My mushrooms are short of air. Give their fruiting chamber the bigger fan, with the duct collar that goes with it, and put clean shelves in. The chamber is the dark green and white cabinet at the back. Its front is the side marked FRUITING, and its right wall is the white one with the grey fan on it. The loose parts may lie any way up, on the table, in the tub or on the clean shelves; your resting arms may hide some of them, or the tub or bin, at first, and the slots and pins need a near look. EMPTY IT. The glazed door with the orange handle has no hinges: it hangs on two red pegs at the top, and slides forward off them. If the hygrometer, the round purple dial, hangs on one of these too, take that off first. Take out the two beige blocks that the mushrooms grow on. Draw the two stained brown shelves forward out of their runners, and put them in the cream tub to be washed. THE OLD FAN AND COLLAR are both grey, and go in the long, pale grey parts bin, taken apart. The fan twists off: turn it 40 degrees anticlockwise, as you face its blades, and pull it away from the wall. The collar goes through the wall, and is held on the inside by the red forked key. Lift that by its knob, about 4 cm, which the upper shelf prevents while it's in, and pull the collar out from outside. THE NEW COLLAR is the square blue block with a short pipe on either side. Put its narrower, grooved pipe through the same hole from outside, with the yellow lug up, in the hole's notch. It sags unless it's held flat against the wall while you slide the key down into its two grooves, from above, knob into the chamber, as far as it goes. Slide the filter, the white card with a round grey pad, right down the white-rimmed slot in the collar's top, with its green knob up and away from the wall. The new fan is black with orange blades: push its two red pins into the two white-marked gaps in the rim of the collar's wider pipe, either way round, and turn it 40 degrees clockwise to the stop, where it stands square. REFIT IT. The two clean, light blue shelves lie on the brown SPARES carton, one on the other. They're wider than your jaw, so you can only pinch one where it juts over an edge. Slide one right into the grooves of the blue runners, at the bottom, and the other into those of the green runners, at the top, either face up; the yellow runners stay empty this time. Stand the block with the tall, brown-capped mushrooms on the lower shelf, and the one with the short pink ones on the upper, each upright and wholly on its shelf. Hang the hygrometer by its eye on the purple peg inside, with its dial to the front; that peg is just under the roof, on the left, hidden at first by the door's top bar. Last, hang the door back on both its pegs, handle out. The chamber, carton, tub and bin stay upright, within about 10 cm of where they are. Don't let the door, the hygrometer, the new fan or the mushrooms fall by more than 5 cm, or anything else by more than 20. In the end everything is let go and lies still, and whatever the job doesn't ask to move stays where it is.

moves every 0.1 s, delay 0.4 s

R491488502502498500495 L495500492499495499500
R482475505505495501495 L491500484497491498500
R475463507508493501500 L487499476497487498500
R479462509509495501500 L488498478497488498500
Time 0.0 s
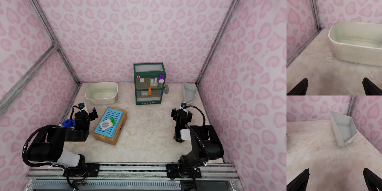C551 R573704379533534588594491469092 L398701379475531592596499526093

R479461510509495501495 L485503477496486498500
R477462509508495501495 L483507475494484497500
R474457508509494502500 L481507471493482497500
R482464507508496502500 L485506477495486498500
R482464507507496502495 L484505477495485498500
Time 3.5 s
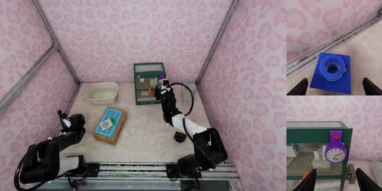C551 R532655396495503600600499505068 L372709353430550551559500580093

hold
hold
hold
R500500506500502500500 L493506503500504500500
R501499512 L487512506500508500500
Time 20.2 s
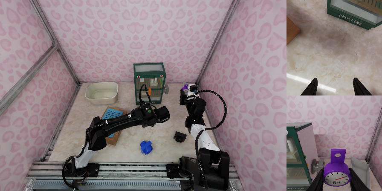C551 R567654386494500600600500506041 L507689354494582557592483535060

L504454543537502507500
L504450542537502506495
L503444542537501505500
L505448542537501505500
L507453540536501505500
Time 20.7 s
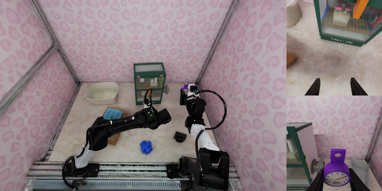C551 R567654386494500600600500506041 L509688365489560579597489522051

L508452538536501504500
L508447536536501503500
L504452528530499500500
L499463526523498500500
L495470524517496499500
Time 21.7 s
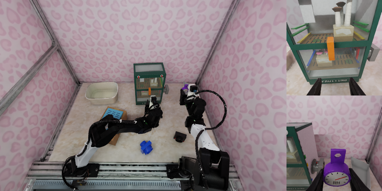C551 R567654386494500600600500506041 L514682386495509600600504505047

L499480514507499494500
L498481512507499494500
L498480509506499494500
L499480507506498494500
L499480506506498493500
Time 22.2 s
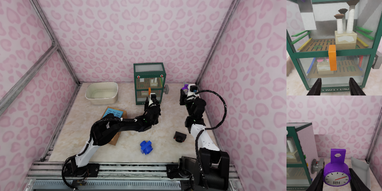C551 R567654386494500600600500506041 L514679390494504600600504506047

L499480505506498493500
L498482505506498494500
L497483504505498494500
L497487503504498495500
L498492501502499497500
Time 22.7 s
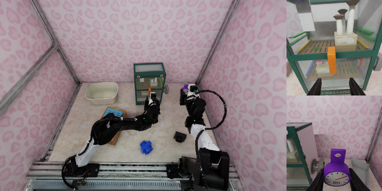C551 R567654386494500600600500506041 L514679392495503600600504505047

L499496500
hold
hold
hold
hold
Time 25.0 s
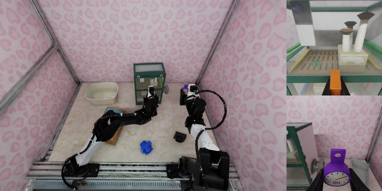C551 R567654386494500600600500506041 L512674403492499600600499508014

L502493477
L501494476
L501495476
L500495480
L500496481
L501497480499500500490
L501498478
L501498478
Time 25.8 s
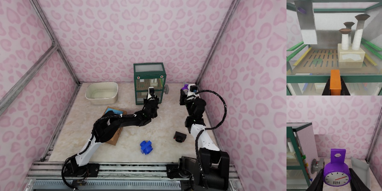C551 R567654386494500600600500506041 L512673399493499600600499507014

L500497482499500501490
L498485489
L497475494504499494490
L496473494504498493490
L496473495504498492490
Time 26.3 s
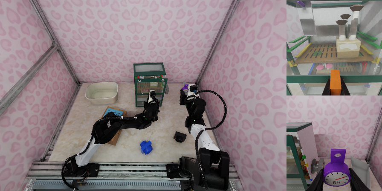C551 R567654386494500600600500506041 L513678394494502600600505506014

L496473496504499493490
L497474496504500493490
L498476496504500494490
L499483497503500495490
L501493498502500497490
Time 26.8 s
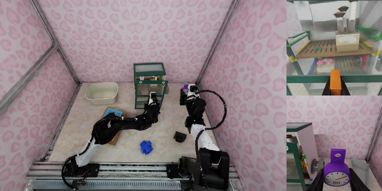C551 R567654386494500600600500506041 L513680393493503600599507507014

L502502500
L502505501
L502506501
L502506501
L501506501
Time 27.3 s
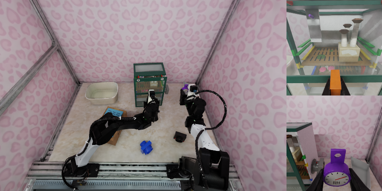C551 R567654386494500600600500506041 L512672392492499600600500508014

L501506501
L501505501
L501505501
L501505501
L501505501
L501505501
L501505501
L501505501
L501504501
L501503500
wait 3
L492488495498500503490
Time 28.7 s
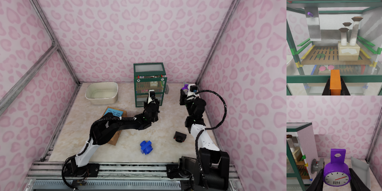C551 R567654386494500600600500506041 L512673392492500600600500508014

L483477490496500506490
L475466485494499508490
L470451481495499507490
L468441480496499505490
L467445480496499505490
L475465484495499505490
L472476485493498508490
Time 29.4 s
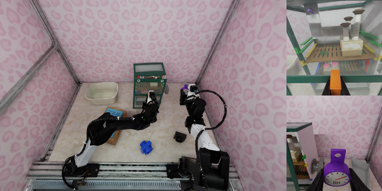C551 R567654386494500600600500506041 L509672390492504600599509508014

L468482485491497510490
L461478483490497511490
L463476485493497508490
L458477484492497507490
L453483485489496508490
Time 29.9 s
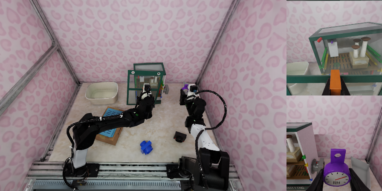C551 R567654386494500600600500506041 L501655385491507599599513508014

L447489485486496511490
L456491489489496509490
R485501504 L457493488489497507490
R471502507 L456496487488497507490
R459503510499500500490 L450498484487497507490
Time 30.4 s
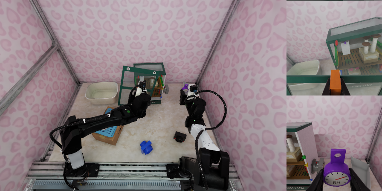C551 R567654386494500600600500506041 L490648380489516598597525507014

R468502509 L454494486489496506490
R473497508500503499490 L453495485488495505490
R471492507502504499490 L451499484487495506490
R463489507503503499490 L447502482485495506490
R472488507503503499490 L454499484488496505490
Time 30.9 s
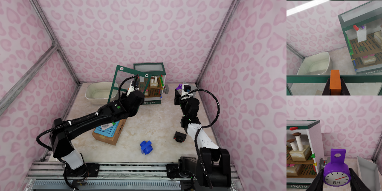C551 R557657387490503599599500510041 L476649378485530594593536503014

R475487507504505499490 L454498483488496504490
R472485507504505499490 L453500482486496503490
R463485507505504500490 L447502481484495503490
R473484505505503500490 L456498484489495503490
R476483506505504501490 L457499482488496502490
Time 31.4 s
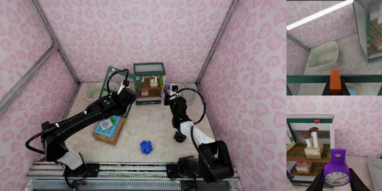C551 R542660389489506599599499511041 L463652375480544588591542499014

R472481506506504501490 L456501481487496501490
R461481507506503501490 L449504480484495501490
R470484505505502501490 L458500482488496502490
R473484504505503501490 L460501481487497501490
R471482504506503502490 L459504480485498500490
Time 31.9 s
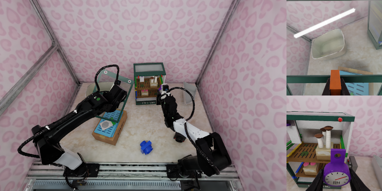C551 R530661391491507599600497509041 L449655372476558578590544495014

R463481505506503502490 L452506479484497500490
R457484505505502502490 L449506477483496499490
R460484506504502502490 L452508475482497498490
R464484506504503502490 L455510476482498497490
R477484511504503502490 L456512476481498496490
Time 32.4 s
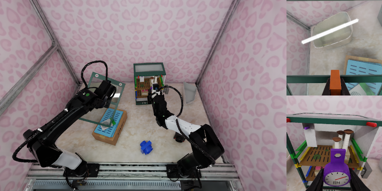C551 R515660392491507599599495509041 L435658369474571565591541492014

R488486516504503502490 L458513476481498494490
R496487519504503502490 L461513476482499493490
R498488514503502502490 L464516477483499492490
R500489508503501502490 L466521478482499491490
R499489504503501502490 L468524479482499491490
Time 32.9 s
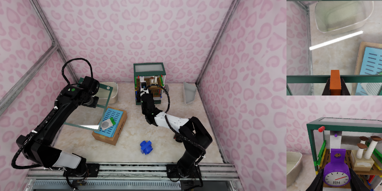C551 R500658395490505599599495510041 L416663365474584547594534492014

R499489503503500502490 L472533482482499490490
R499489503503500502490 L477538484483499490490
R499490503503500502490 L480543485483499490490
R498491503503500502490 L487536488486500492490
R499493502 L490537491489500492490
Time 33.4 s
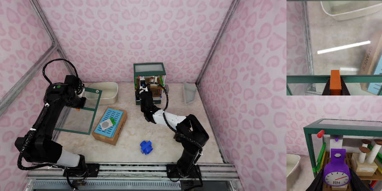C551 R500658398492504600600495508041 L399669362480593531597522495014

R499497501 L491539492491499493490
L489545491490498492490
L492538491491499494490
L492538493492498494490
L493537493492498493490
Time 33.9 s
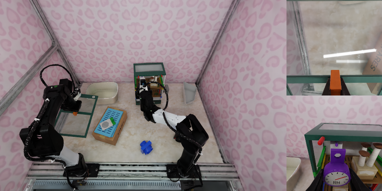C551 R499655399492501600600496508041 L391682361489598517599512496014

L491539492492497492490
L492538490491497493490
L497533489492499494490
L501526489493500495490
L503522488494500495490
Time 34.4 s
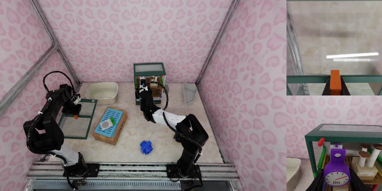C551 R499655399492501600600496508041 L386696363494599512600506499014

L502520485494499495490
L503518484493499495490
L503517483493499496490
L504517483493499496490
L504517482492499496490
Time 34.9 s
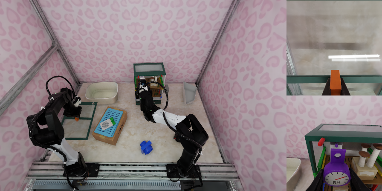C551 R499655399492501600600496508041 L383706365497599510600503500014

L504516483492499495490
L504513483492499495490
L504511481492499496490
L505508480492499496490
L506508480492499496490
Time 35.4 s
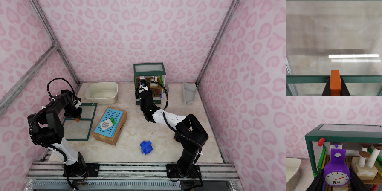C551 R499655399492501600600496508041 L382710365497599510600503500014

L506508480492499496490
L506508480492499496490
L505506481492499496490
L504504485494500497490
L504502490496500498490
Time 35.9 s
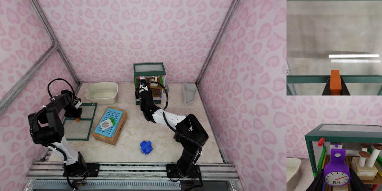C551 R499655399492501600600496508041 L382711366498599510600502501014

L503501494
L502500498
hold
hold
hold
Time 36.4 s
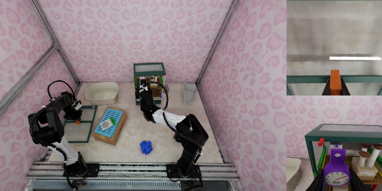C551 R499655399492501600600496508041 L383713361500600504600500501014

R500501505 L500506501
R500501511 L500512501
R500500510 L500511501
R498496510 L499512503
R496493508 L498511506
R495493509 L498512506
R496496507 L498509506
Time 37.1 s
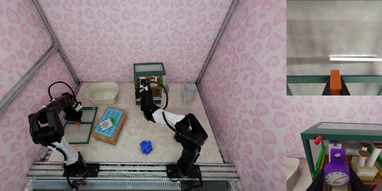C551 R500657401494502600600496507041 L383715359501600502600499502014

R496497504 L498508506
R496497501 L498508506
R496496501 L499507505
R496495501 L499508504
R496496501 L499508504
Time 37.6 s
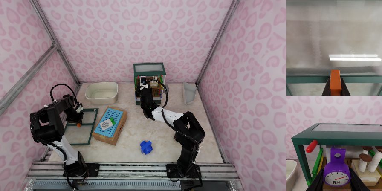C551 R500656404494501600600496506041 L383719359502600501600498501014

R497497500 L499507504
L499506503
L499504502
L500504502500500500527
L500504502500500500527
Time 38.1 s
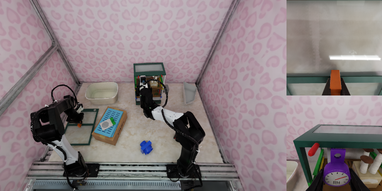C551 R500655405493500600600497507041 L383721360501600503600499501014

L500504502500500500521
L500504502
L500502502
hold
hold
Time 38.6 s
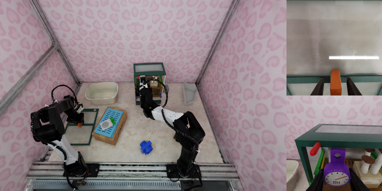C551 R499655405492501600600496508041 L383722360501600503600499501039

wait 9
R500500502
R500500504
R499501506
R499503508499500499490
R499504509
R499504509
R499505509
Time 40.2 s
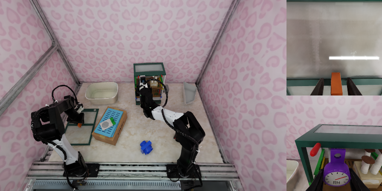C551 R499655405492501600600496508041 L383722361501600503600499501039

R499505510
R500507512500500500490
R501510514502500500490
R501510513
R501510512
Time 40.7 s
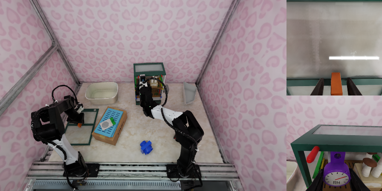C551 R499655407493501600600496507041 L383722361501600503600499501039

R501511510
R502511510
R502511510
R502511510
R502511509
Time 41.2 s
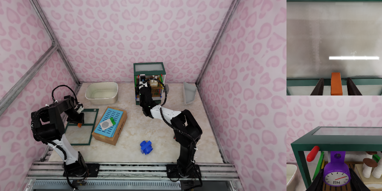C551 R499655408494498600600498506041 L383722361501600503600499501039

R502511509
R501511511
R501511512
R501511512498499498490
R501511512498499498490
R500500500500500500490
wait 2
R501500500
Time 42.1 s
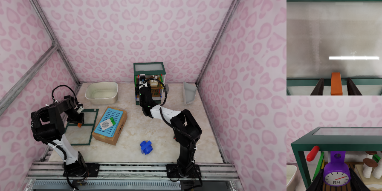C551 R499655408494498600600498506041 L383722361501600503600499501039

R501500499
R501500498
R502500497
R502500497
R502500496
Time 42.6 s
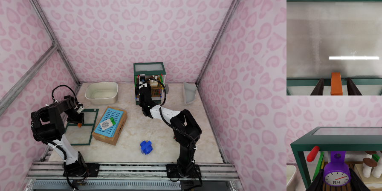C551 R499655408495498600600498504041 L383722361501600503600499501039

R502500496
R503499496
R503499497
R502499497
R502496486499497500490
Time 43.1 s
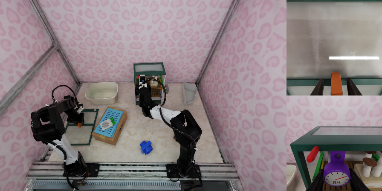C551 R499655407496498600600498504041 L383722361501600503600499501039

R501493478499496499490
R501493477499496499490
R501495479498496499490
R500501480496496498490
R501509489495497497490
R501511497495498497490
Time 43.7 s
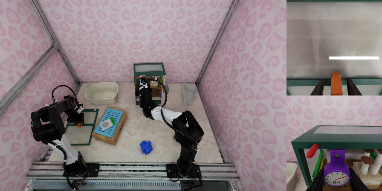C551 R500655405495499600600497505041 L383722361501600503600499501039

R500511502496499498490
R500509504
R500507505
R500506508
R499505510
